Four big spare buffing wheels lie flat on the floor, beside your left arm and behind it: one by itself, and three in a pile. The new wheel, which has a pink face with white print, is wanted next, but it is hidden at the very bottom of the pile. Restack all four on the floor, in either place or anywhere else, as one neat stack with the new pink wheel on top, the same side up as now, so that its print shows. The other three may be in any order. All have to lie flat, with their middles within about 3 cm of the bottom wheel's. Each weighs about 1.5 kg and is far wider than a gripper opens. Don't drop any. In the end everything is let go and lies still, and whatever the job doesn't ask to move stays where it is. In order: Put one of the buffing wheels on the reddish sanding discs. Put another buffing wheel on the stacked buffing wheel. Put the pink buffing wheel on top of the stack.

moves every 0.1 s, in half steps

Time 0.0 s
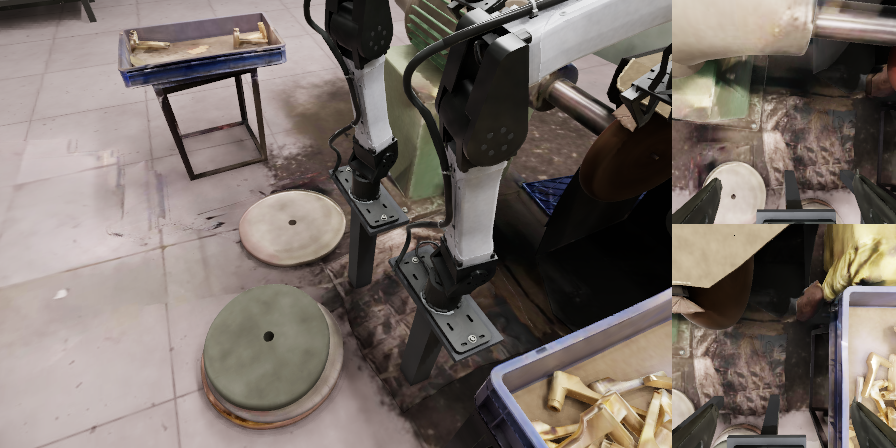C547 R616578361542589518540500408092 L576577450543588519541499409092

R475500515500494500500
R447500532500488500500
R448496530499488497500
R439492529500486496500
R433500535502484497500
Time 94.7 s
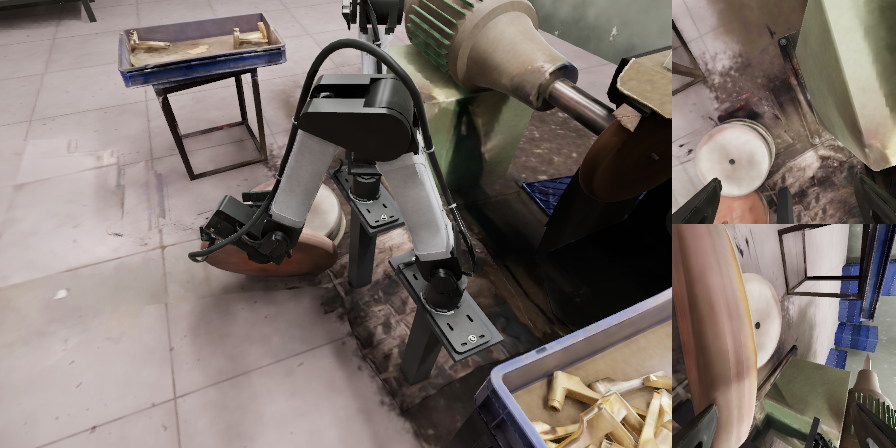C547 R460649398479547586495412547092 L521598520501594534600500496092

R537506572516500472500
R533514566512498472500
R532544553509496468500
R533572542504494465500
R522580538501494470500
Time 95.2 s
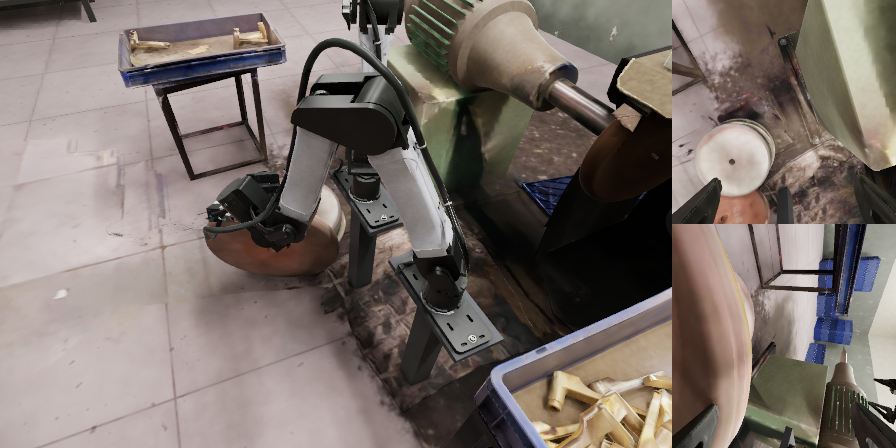C547 R461645410482534592495406534091 L521598520501594534600500496092

R512582535497492473500
R508590526489492475500
R505598515480490475500
R500572507475492483500
R493546505472494493500
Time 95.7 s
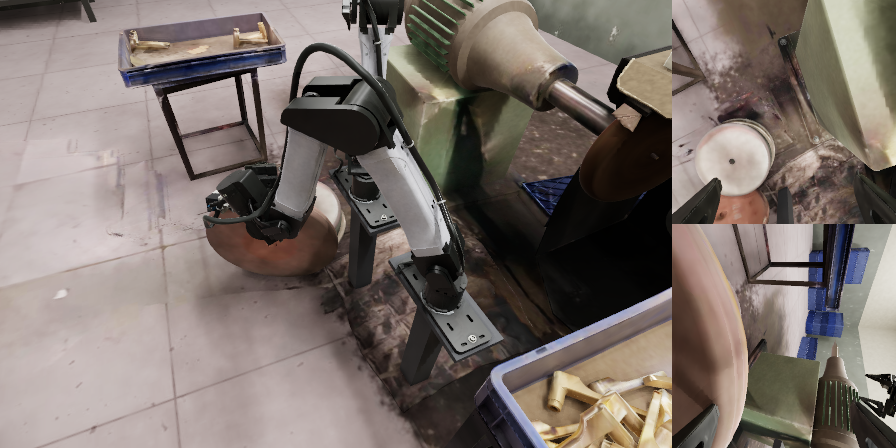C547 R460644417486529594497404529091 L521598520501594534600500496092

R499554497465494493500
R502560497464496495500
R500558496469496498500
R488528500482498508500
R483518502486500508500
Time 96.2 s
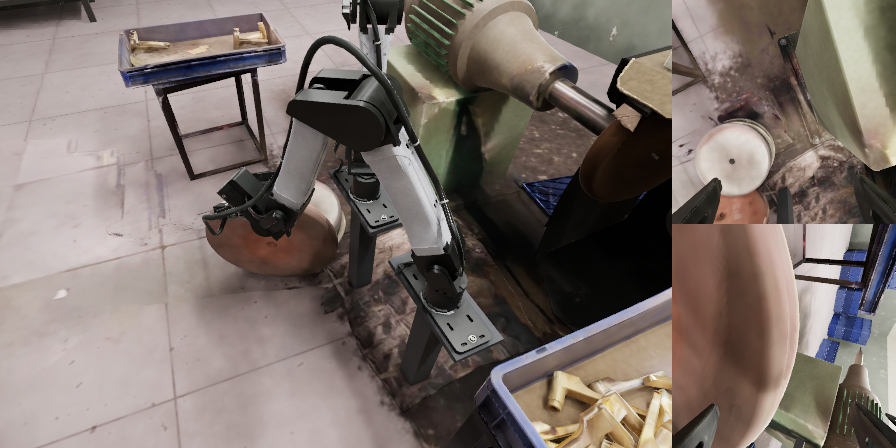C547 R463652415489548587487412546091 L521598520501594534600500495092

R485518505486500504500
R484512507490500506500
R483506509493500508500
R486506508495500504500
R489504507
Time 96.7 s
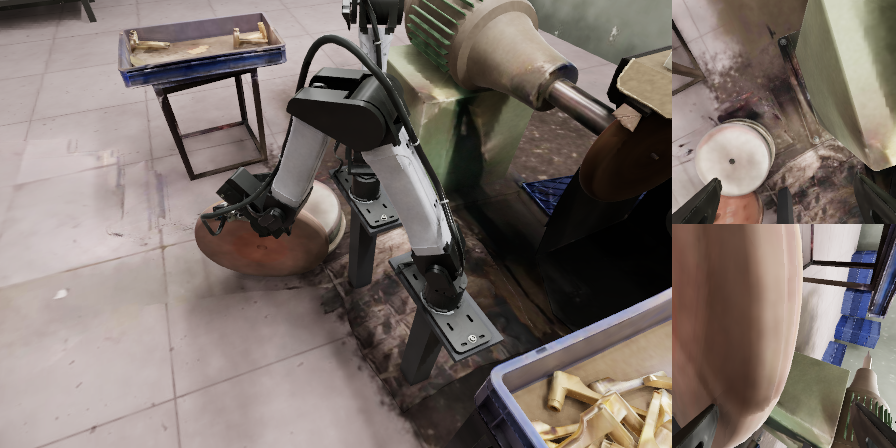C547 R462654415488551585487414550091 L521598520501594534600500495092

R491504508
R491504508
R490502510
R488502509
R488502509
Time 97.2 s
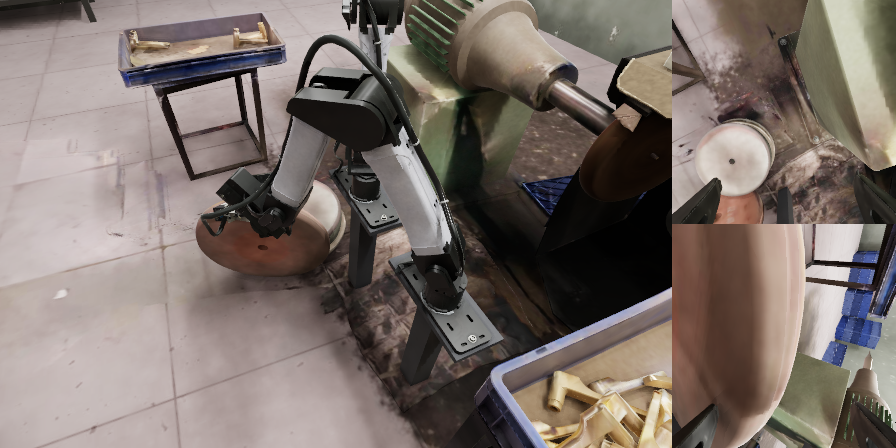C547 R463654415488551585487414550091 L521598520501594534600500495092

R490502510
R490502510
R490502510
R490502510
R490502510
R489500507
R491502504
R494502499
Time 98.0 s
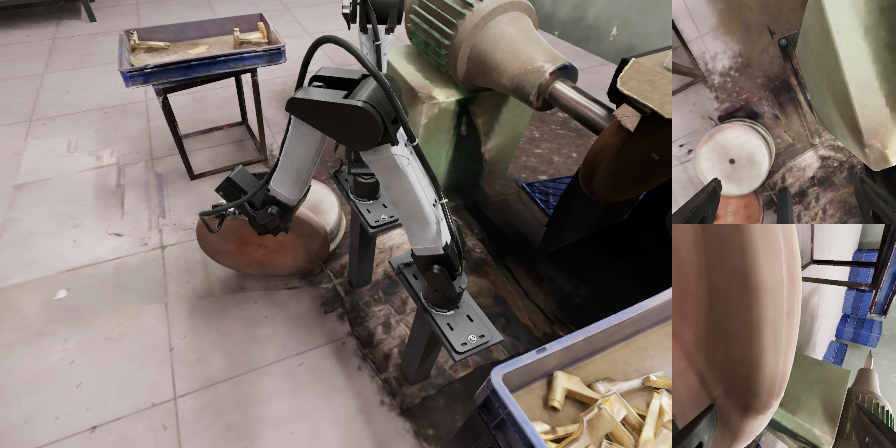C547 R462654416488551585488414550091 L521598520501594534600500495092

R496502500
R496502500
R496502500
hold
R498502499
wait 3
R498492508494502506500
R496482519488502509500
R494484522478502515500
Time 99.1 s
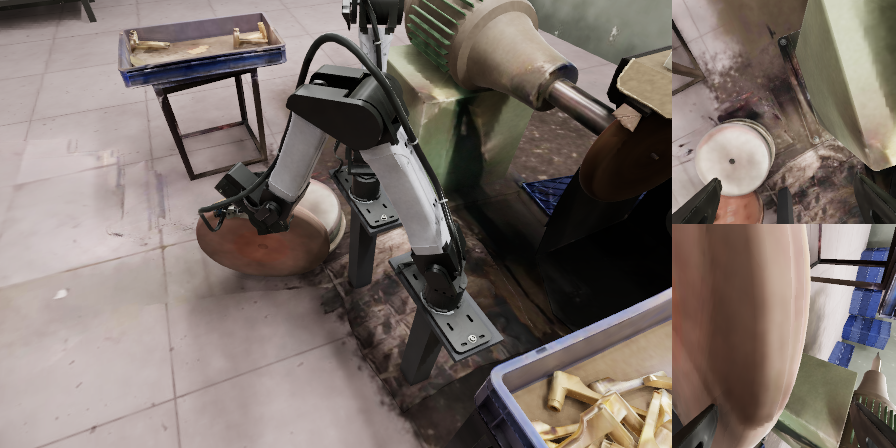C547 R462656417490556582488418555091 L521598520501594534600500495092

R492484521471500518500
R485482517465500524500
R479480516462498526500
R479490509465498524500
R482502503470498520500
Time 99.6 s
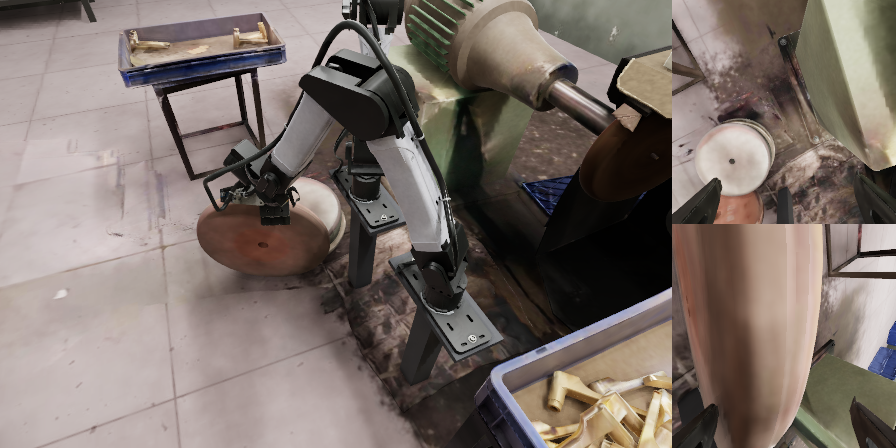C547 R464659421489574566494433574091 L521598520501594534600500495092

R486514496473496514500
R490522494473496510500
R491520495480496507500
R492524498473496507500
R494524499464498509500
